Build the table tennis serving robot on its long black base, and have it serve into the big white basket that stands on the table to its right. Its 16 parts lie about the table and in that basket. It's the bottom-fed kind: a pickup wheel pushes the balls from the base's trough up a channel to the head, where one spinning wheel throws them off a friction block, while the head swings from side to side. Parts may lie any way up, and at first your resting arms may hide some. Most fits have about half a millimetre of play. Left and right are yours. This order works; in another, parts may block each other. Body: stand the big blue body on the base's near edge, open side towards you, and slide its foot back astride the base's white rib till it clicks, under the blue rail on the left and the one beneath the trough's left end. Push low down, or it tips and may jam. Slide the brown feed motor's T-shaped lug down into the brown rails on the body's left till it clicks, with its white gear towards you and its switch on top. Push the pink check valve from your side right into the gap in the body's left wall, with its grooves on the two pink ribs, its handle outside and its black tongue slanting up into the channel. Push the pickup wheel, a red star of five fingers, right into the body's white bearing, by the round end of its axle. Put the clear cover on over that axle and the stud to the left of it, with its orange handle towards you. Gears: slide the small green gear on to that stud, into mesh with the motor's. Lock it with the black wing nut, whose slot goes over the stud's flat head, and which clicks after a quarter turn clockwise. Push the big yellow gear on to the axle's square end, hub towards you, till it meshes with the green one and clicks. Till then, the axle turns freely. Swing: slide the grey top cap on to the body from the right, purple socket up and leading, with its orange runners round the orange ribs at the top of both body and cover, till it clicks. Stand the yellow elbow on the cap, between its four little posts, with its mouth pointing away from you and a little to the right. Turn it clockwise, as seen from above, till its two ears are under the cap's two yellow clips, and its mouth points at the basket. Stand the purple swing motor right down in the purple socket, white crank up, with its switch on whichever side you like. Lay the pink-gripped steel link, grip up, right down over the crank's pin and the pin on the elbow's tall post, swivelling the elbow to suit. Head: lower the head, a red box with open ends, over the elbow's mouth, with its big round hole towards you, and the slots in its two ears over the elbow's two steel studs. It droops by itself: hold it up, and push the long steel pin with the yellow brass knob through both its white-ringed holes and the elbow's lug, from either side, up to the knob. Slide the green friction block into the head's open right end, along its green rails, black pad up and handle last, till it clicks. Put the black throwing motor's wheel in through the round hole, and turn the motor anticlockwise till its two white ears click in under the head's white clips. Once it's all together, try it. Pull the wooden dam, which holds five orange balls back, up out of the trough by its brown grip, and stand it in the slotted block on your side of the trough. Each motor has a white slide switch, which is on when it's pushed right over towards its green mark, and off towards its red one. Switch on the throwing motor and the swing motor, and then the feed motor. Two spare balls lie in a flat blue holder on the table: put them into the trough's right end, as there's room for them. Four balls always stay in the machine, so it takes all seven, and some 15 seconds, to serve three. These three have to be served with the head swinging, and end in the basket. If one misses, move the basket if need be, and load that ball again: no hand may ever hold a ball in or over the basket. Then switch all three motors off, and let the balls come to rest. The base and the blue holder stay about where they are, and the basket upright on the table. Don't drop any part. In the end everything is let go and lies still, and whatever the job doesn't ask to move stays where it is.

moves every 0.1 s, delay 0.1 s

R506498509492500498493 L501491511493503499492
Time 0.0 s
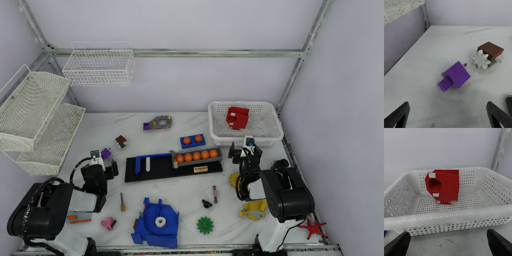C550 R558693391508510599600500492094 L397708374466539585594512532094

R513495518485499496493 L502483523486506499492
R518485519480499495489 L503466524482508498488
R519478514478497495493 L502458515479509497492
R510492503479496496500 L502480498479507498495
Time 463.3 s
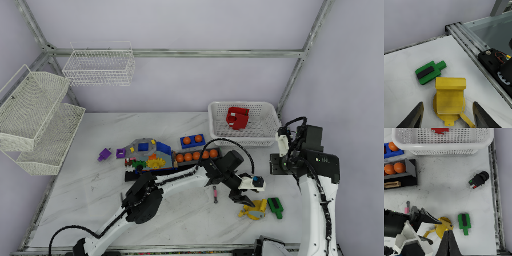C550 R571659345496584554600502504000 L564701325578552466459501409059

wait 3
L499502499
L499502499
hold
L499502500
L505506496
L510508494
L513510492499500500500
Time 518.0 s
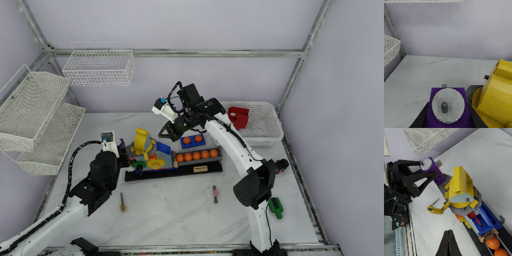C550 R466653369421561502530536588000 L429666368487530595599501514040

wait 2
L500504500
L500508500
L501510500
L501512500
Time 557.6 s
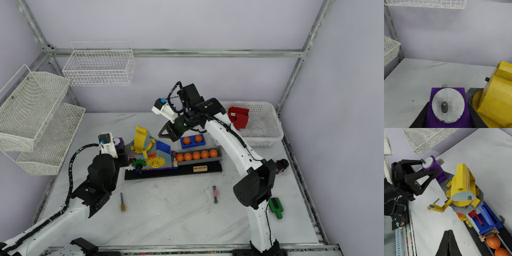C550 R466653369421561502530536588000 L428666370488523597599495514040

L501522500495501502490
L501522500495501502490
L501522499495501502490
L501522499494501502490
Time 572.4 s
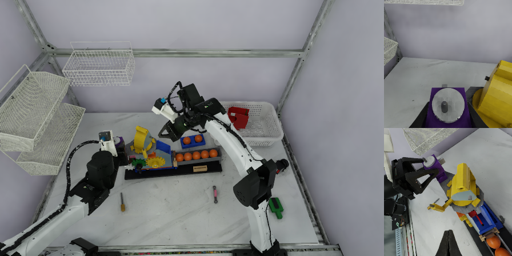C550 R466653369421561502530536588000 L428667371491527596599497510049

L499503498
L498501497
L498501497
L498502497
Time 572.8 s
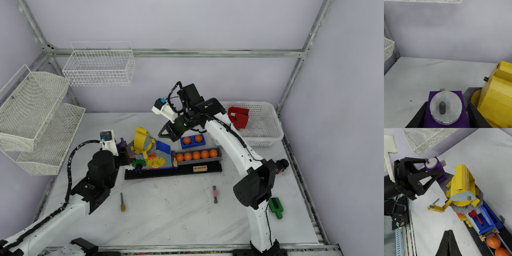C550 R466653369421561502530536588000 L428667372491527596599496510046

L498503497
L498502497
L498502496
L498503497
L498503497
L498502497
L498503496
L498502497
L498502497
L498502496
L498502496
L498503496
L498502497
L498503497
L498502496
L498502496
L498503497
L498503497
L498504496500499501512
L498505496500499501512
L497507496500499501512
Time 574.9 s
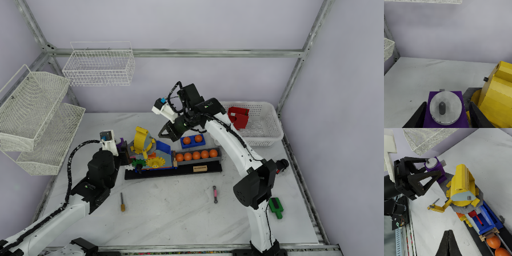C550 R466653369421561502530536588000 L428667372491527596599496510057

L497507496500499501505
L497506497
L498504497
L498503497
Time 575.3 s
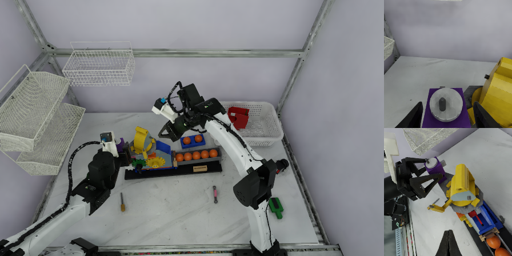C550 R466653369421561502530536588000 L428668371491527596599496510061

L498504497
L498504497
L498504497
L497504497
L498504497
L498504497
L498504497
L498504497
L498504497
L498503497
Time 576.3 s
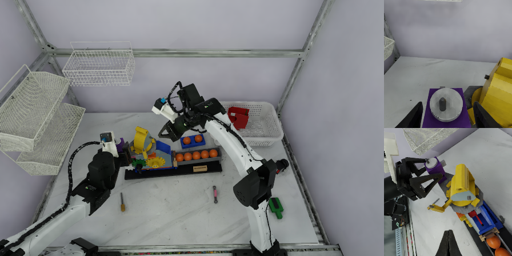C550 R466653369421561502530536588000 L428669371491527596599496510061

L498501498
L498499499
L498498499
L498498499
L498498499
L498498499
L498498499
L498498499
L498498499
L498498499
L498498499
L499498499
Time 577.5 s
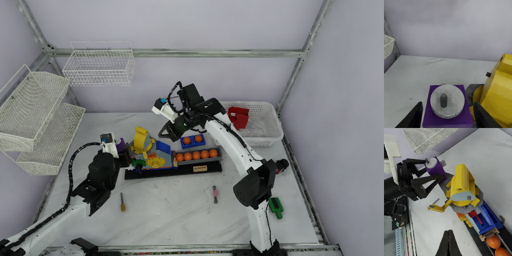C550 R466653369421561502530536588000 L428670371491527596599497510061

hold
hold
hold
hold
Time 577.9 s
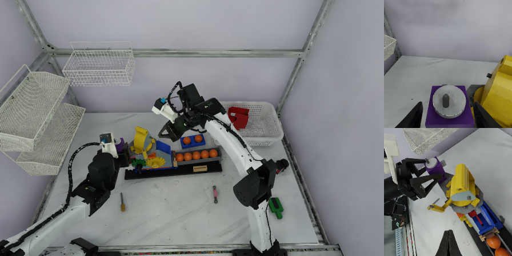C550 R466653369421561502530536588000 L428669371490527596599497511061

L500500500500500500495
L500501500500500500495
L500500500500501500495
L500500500500501500495
L501500500500501500495
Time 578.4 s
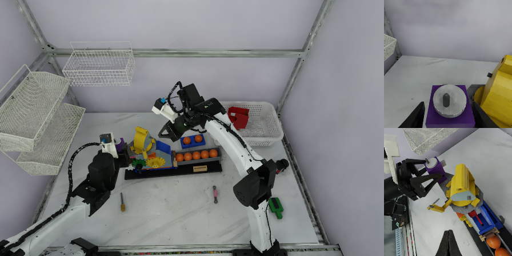C550 R466653369421561502530536588000 L428669371490527596599497511056

L501500500500501500495
L501500500500501500495
L501500500500501500495
L501500500500501500495
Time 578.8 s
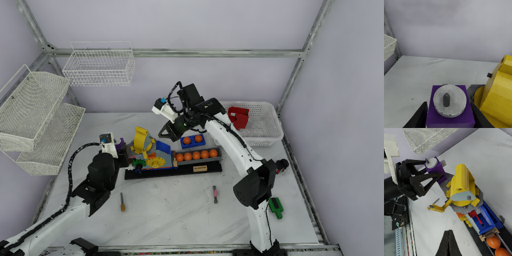C550 R466653369421561502530536588000 L427669371490527596599497511048

L501500500500501500495
L501500500500501500495
L501500500500501500495
L501500500500500500495
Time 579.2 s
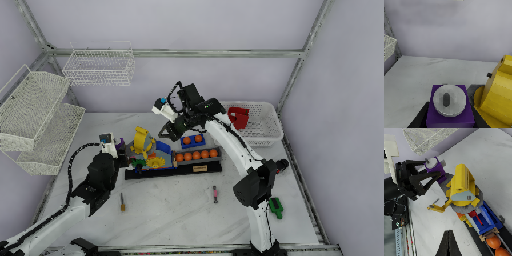C550 R466653369421561502530536588000 L428669371490527596599497511042

L500500500500500500495
L500500500500500500495
L500500500500500500495
L500500500500500500509
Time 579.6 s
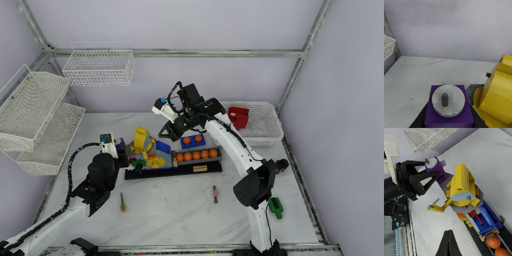C550 R466653369421561502530536588000 L428669371491527596599497510040

hold
hold
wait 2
L500501500501500500500
L500501500502500501500
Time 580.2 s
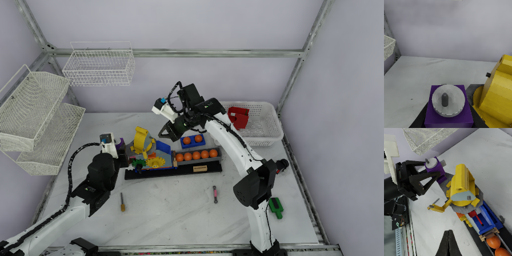C550 R466653369421561502530536588000 L428669371491526596599497510040

L501501499503500501500
L501501499503500501500
L501501499503500502500
L500501499504499502500
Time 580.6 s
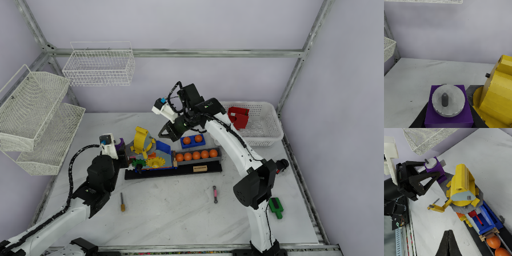C550 R466653369421561502530536588000 L428669371491523597599496510040

L500501499504499502500
L500501500504499502500
L500501500503499502500
L500501500503498502500
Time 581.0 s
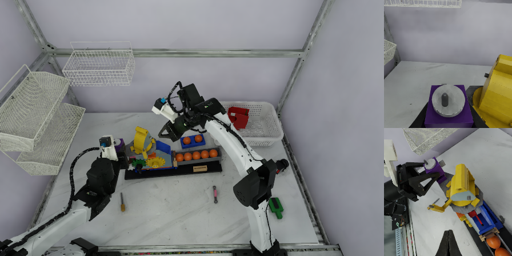C550 R466653369421561502530536588000 L428669370492518598600497509040

L500504500502498502500
L500506501502498502500
L500508501
L500508501
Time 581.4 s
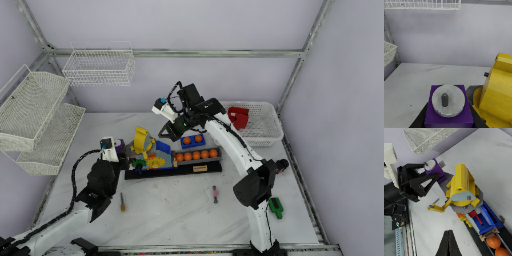C550 R466653369421561502530536588000 L428670370491516598600498509040

L500508501
L500509501
L500507501
L500504501
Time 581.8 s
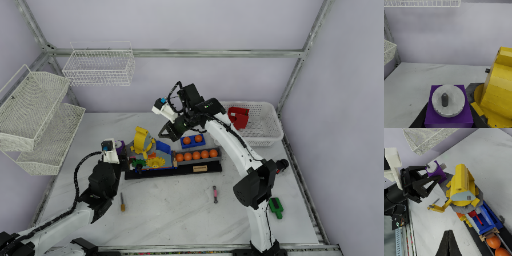C550 R466653369421561502530536588000 L428672370491516598600498509040

L500503501
L500503501
L500503501
L500503501
L500503501
L500503501
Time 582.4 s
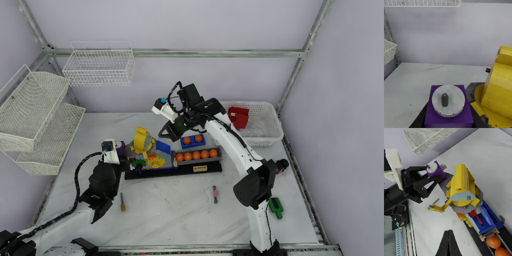C550 R466653369421561502530536588000 L428672370491515598600498510040

L500503501
L500503501
L500502501
L500502501
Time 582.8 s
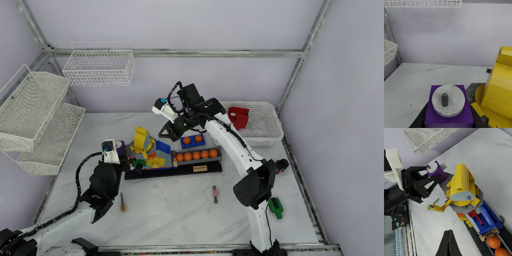C550 R466653369421561502530536588000 L428672370490515598599498511040

L500503500
L500503500
L500503500
L500503500
L500502500
L500502500
L500501500
L499500500500500500500
L499500500500500500522
L499500500500500500522
L500500500500500500513
hold
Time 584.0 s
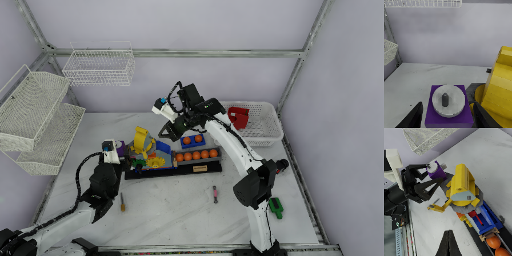C550 R466653369421561502530536588000 L428672370490515598599498511061

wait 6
L500501494499500500500
L500503489498500499500
L500502483
L501500481
L500502484
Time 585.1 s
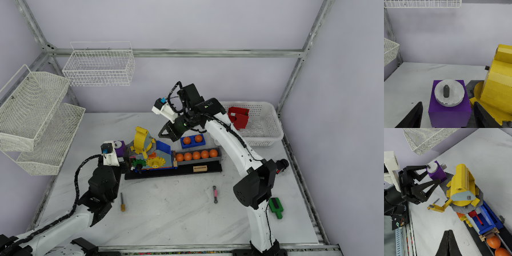C550 R466653369421561502530536588000 L428672367490514598599498510062

L500503487
L499505489497499500500
L500504489
L500503489
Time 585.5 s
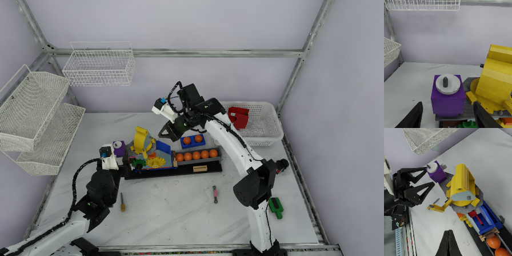C550 R466653369421561502530536588000 L429670363490514599599498510062

L500503489
L500503489498499500500
L499504491
L499505494
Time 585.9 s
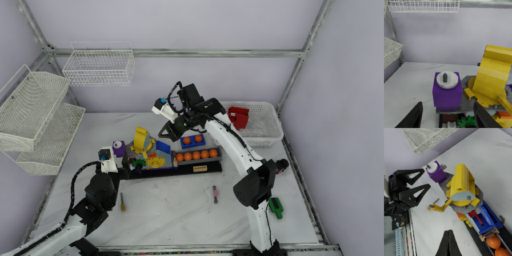C550 R466653369421561502530536588000 L429669360490513599599498510062

L499505497
L499505498
L500504498
L500504498
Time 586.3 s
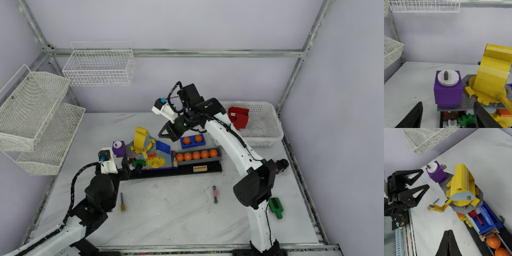C550 R466653369421561502530536588000 L429670359489514598599499511062

L500504498
L500503498
L500504498
L500504498
L500503498
L500503498
L500503498
L500503498
L500503498
L500503499
L500502499
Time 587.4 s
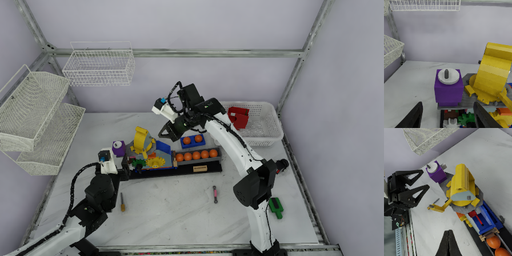C550 R466653369421561502530536588000 L429670359489515598599498511062

L500502500
hold
hold
hold
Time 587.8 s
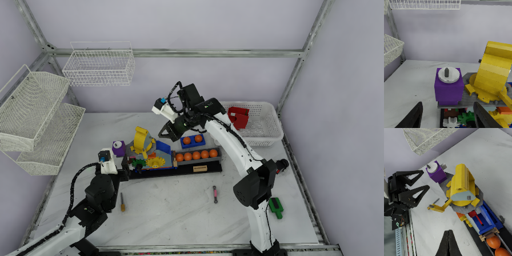C550 R466653369421561502530536588000 L429671359489515598599498511062

L506480492498501500495
L511460484497502499495
L523453483492503498495
L528460487486503497495
L522489492483502500495
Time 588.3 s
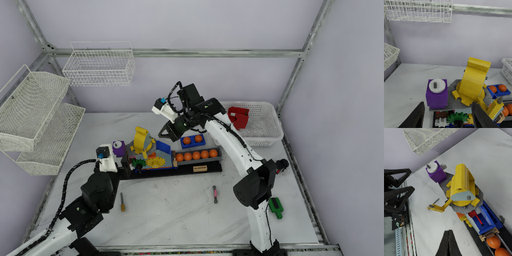C550 R466653369421561502530536588000 L437653354497516599600492505055

L522514491478501504495
L521525488478500505495
L524517486481501503495
L513507490487499501495
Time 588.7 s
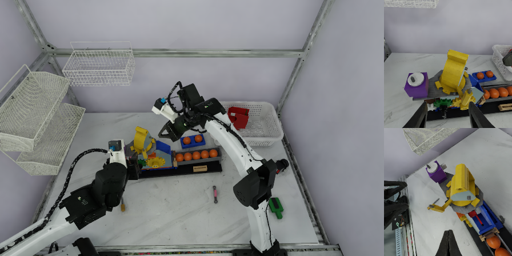C550 R466653369421561502530536588000 L446658352500535594600496501049

L507508496490497501495
L505509500491497502495
L508508502493498502495
L508505502494499502495
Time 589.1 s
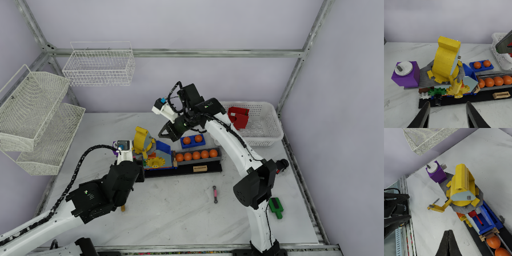C550 R466653369421561502530536588000 L451662351499546589600498502041

L507502501496499501495
L508500502496499501495
L508500502496500501495
L508500503496500501495
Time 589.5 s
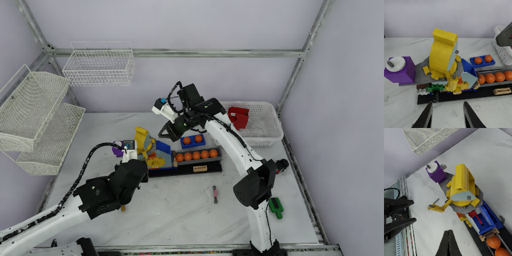C550 R466653369421561502530536588000 L453664351498550587600500502035

L507500502497500500495
L506499501
L504498500
L503497500
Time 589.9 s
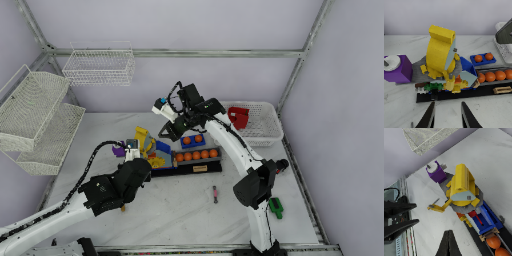C550 R466653369421561502530536588000 L454665351497552586600500503030

L503496501
L503496501
L503496501
L503496501
L503496501
L503497501
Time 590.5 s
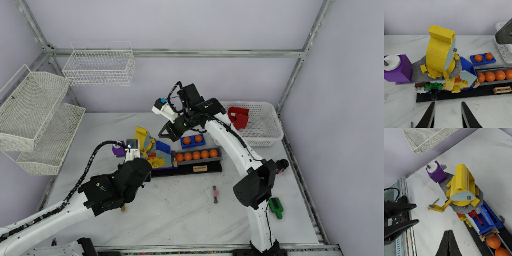C550 R466653369421561502530536588000 L454665351498552586600500503030

hold
hold
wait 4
L500503506
L500506512
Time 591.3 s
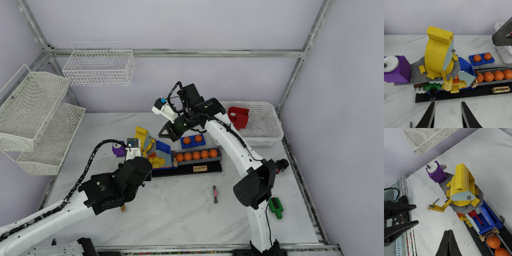C550 R466653369421561502530536588000 L455665352498552585600500502030

L500509517
L500510520
L501507514
L501509513
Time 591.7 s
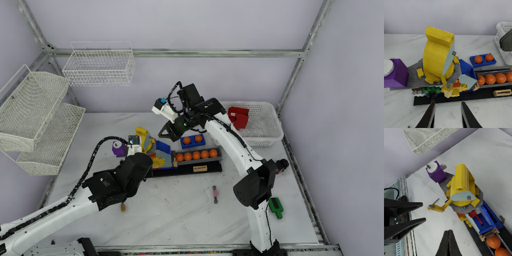C550 R466653369421561502530536588000 L455666356498553585600499503030

L501510512
L499512513
L500511510
L500509508
